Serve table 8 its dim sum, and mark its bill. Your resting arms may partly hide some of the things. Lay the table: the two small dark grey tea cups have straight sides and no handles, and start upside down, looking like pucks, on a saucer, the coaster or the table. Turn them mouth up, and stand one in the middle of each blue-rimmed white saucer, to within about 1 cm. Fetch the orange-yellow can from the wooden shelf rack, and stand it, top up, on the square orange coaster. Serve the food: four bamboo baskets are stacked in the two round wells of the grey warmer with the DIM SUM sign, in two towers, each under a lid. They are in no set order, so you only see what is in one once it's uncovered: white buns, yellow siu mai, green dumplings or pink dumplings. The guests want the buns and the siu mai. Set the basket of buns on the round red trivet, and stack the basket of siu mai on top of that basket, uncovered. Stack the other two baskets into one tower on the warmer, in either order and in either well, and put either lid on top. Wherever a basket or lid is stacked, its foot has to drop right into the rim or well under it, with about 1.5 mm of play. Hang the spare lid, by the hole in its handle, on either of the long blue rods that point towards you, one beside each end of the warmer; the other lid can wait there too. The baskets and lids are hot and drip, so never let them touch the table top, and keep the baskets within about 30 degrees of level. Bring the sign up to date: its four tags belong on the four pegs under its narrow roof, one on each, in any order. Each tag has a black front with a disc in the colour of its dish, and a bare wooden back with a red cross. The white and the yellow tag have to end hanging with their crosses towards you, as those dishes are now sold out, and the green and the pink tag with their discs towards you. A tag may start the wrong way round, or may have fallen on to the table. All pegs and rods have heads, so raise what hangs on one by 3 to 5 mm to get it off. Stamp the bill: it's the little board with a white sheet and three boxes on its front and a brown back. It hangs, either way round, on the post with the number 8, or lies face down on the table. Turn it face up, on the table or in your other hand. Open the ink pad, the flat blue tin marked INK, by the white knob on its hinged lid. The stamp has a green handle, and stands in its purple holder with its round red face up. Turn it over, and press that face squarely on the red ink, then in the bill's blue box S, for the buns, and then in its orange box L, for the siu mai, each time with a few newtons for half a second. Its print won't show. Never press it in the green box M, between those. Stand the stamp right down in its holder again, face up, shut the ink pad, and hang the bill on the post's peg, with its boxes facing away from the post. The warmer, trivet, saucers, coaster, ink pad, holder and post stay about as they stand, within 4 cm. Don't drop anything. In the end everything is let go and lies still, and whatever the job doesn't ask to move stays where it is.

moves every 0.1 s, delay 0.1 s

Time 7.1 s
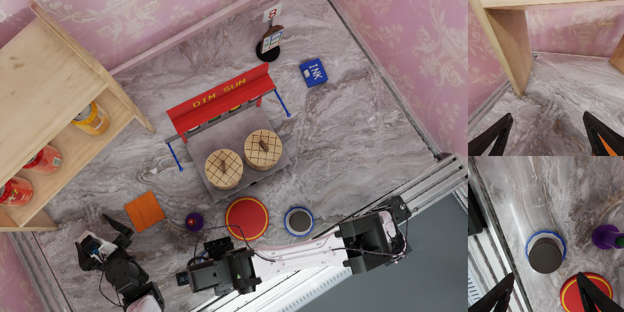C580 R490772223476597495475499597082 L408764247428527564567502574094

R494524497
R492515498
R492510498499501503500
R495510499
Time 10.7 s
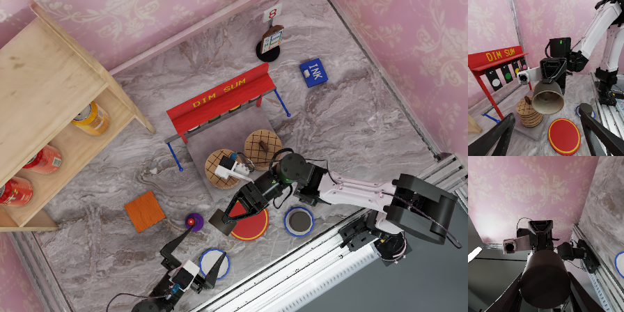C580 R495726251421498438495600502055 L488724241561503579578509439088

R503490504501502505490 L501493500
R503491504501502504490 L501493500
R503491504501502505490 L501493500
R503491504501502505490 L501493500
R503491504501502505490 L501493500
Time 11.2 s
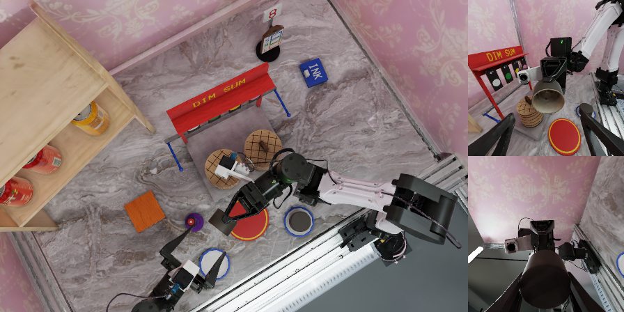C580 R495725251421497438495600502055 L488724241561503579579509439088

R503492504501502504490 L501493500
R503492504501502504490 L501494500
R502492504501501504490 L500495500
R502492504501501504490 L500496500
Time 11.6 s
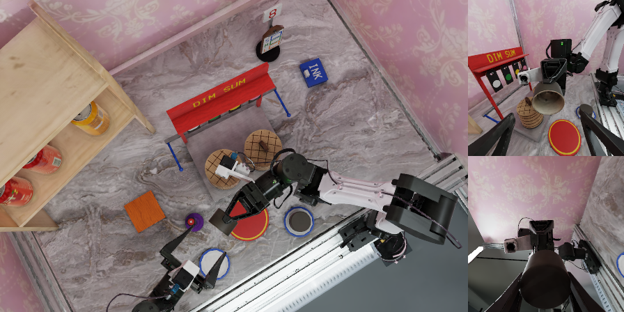C580 R496725251421497439495600502055 L488723241561503579578510439088

R502492504501501504490 L500497500
R502493503501501503490 L500497500
R502493502501501503490 L500497500
R502493502501501503490 L500497500
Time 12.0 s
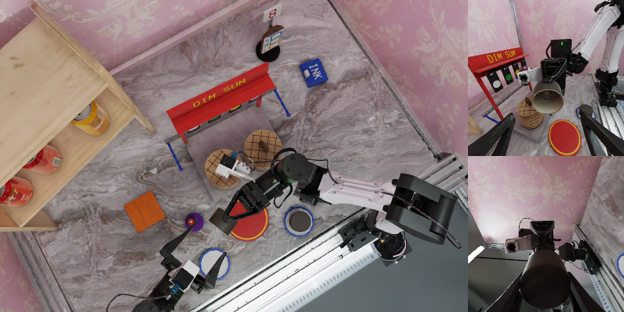C580 R496725251421496439494600502055 L488722241561502579578510439088

R502493502501501503490 L500497500
R502493502501501503490 L500497500
R502493502501501503490 L500498500
R502494502501501503490
R502494502
R502495501
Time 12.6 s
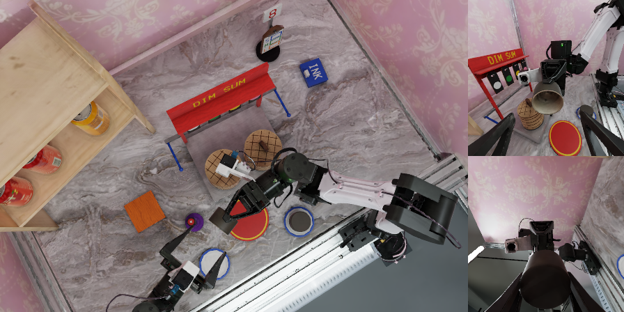C580 R496724252421496439493600503055 L488722241561502579578510439088

R501495501
R501496500
R501496501
R501496500 L508501509
R501496500 L515501518500501499500
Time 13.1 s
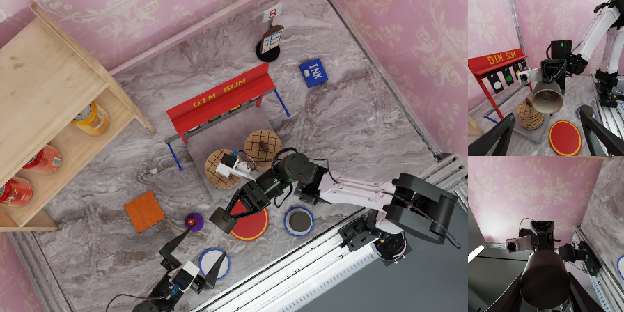C580 R496724252421496439492600503055 L488722241562502579578510439088

R501496500 L518502523
R501496500 L512502525
R501496500 L507497521502496500500
R501496500 L504493517503497500500
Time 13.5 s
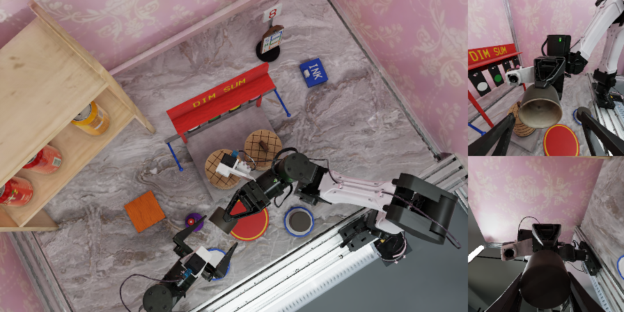C580 R496724252421496439492600503055 L496725248564505577576507436088

R501496500 L503492513503497500500
R501497501 L503496511502498500500
R501498501 L502499507
L500499505
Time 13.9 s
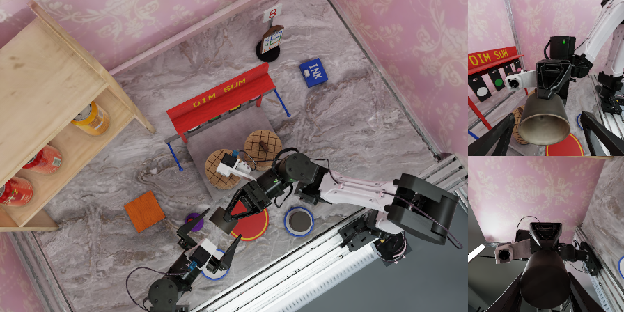C580 R496723252421495439491600503055 L497724251563504577577508437088

L499500503501499500460
L499502501500499500460
L500503501500500500473
L500503501499500500487
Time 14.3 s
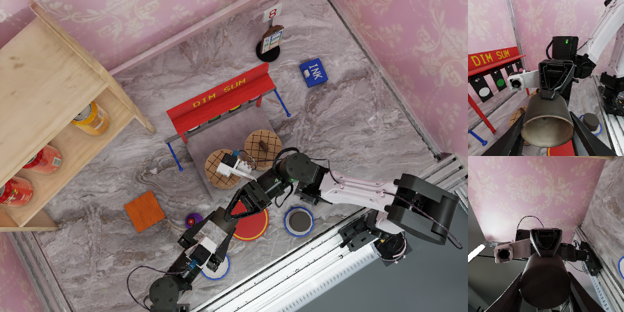C580 R496723252421495439491600503055 L496723251562503578578508438055

L500503500499500500488
L500503500499500500488
L500503500
L500503500
L500503500
L500503500
L500503500
L500503501
L500503501
L500503500
L500503500
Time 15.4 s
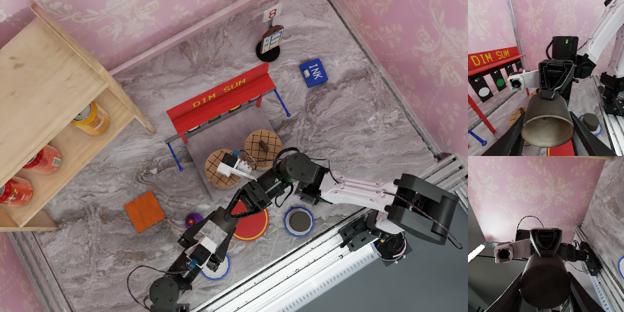C580 R496723252421495439491600503055 L496724251562503578578508438055

L500503500
L500503500
L500503500
L500503500
L500503500
L500503500
L500502500
L500502500
L500502500
L500502500
L500502500
L500502500
R499500500500500500526 L500502500
R499500500500500500526 L500502500
R500500499500500500519
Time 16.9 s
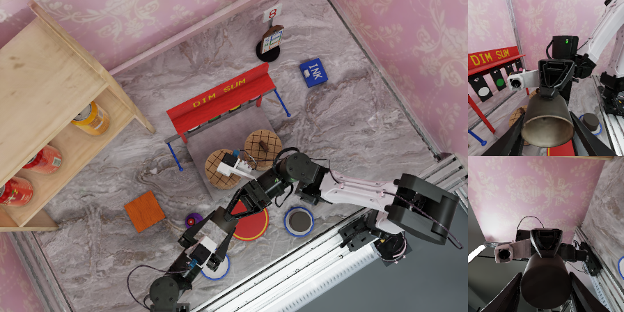C580 R496723252420495440491600503078 L496724252562505578578507438055

hold
R516500507501498500500 L493499487499501503490
R531500516502497500500 L486502475496501506490
R539504521506498498500 L486510472490500511490
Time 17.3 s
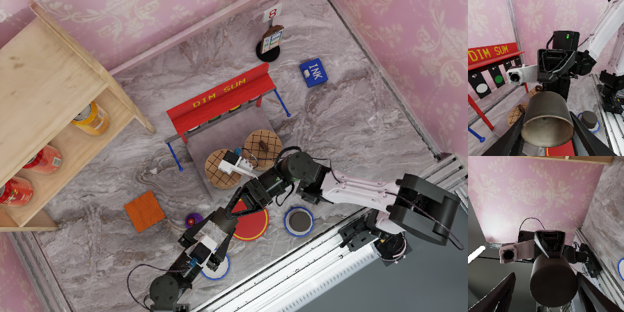C580 R499722256418495443491599504079 L494725249561507579578507438055

R539508517510498496500 L490520475483500515490
R531507509514498495500 L498536478472502519490
R524509506516499493500 L500546477466503523490
R520515507516500491500 L498554473461502527490
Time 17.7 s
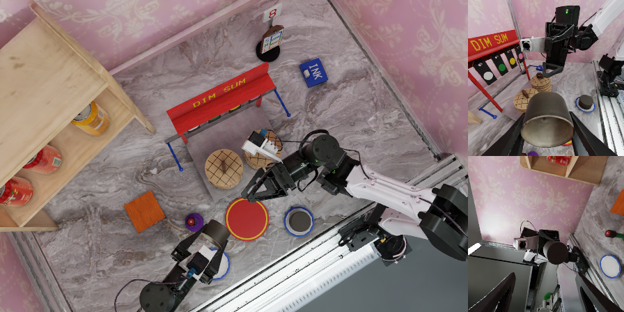C580 R510719264415501448489598519079 L492729243558529576578509437055

R519516510517502490500 L496558469459502530490
R525520512518504489500 L492558466458500531490
R529522512520505488500 L489555464459498532490
R537521515525507487500 L486551464460498533490
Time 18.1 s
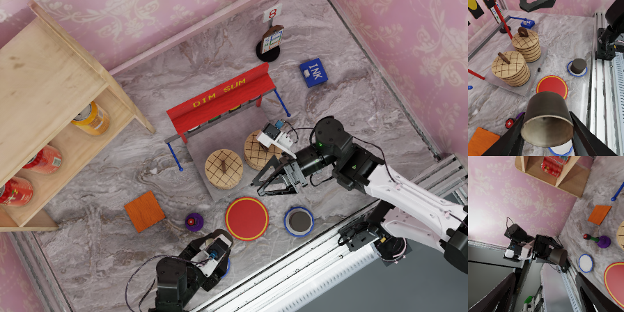C580 R516719270411516458497591540079 L493746236545572552573503432055

R542520518529508486500 L484545465462498533490
R548520520533509485500 L482543467463497533490
R550521521535509484500 L482542467463497532490
R552526520535509482500 L484540473471496526490
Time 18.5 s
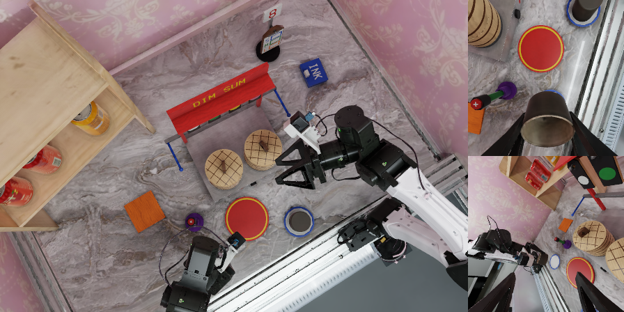C580 R529721280408536482515571569079 L492761227518597518571500429055

R552529520534509482500 L486538480479496519490
R551525521535509483500 L489525487490497512490
R550520523535509484500 L492518491495497506490
R544517522533508486500 L495513494497498503490
